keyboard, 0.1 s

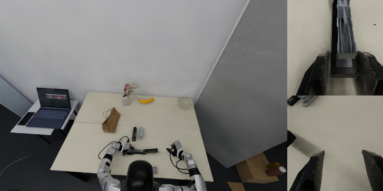R 226 978 354, -55 56 62, 81 17 57, 43. L -58 1048 344, 86 50 -6, -6 -1 -100, 32. Camera 1057, 2 74 68, 100 -2 0

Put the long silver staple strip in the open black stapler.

R> d21 f10 s11 k3 e6 l2 L> x32
